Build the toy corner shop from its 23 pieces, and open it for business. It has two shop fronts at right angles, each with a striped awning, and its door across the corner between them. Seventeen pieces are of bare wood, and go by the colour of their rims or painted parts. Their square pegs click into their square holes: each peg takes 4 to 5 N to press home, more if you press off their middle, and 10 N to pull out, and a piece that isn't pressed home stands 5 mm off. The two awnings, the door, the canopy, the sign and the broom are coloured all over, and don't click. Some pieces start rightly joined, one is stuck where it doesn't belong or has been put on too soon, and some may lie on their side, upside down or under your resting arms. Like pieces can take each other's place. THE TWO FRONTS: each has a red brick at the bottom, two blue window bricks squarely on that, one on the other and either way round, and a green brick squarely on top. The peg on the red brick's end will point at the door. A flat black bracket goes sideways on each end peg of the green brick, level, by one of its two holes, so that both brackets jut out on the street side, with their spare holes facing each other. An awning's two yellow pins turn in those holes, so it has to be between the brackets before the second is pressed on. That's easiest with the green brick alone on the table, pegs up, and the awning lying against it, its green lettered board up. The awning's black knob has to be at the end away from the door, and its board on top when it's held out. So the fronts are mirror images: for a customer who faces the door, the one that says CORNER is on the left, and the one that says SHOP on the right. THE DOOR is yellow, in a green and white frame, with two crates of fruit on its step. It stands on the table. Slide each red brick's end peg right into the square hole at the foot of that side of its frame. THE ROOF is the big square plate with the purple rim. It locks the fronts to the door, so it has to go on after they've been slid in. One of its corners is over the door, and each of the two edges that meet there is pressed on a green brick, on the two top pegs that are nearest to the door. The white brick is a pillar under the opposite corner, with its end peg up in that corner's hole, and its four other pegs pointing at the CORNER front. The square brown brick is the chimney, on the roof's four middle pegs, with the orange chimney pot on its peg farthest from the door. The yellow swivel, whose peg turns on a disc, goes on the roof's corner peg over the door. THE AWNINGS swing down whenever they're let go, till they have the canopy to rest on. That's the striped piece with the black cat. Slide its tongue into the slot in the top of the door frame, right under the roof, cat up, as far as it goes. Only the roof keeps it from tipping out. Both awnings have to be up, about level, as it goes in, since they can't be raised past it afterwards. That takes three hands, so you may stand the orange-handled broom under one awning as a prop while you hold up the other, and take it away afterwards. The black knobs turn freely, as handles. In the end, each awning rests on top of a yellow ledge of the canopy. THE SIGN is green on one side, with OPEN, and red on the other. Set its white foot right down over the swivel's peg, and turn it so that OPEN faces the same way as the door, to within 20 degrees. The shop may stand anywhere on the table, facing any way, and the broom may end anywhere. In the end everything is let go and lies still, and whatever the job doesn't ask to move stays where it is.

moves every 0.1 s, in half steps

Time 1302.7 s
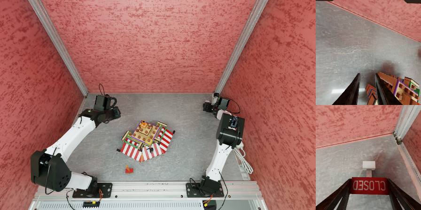C550 R601712424491561579598519496075 L440677378515577562594469515032

R460456454476512545490
R459454453476512545490
R457452451474514544490
R456450450474514544490
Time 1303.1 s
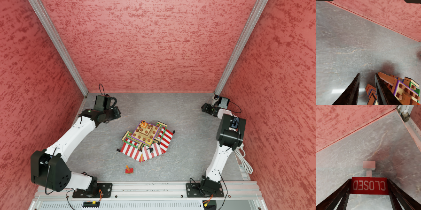C550 R596713416484571568592536484075 L440677378515577562594469515032

R457448449474516544490
R457450446474518544490
R456450443473518542490
R455450442471518541490
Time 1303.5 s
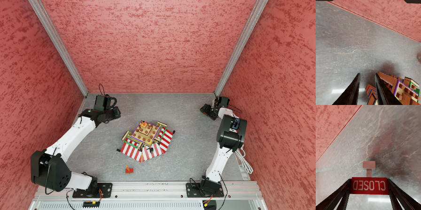C550 R591713408476578558581549467075 L440677378515577562594469515032

R453448440471520541490
R453448438470520540490
R453446438470522540490
R453446435468522538490
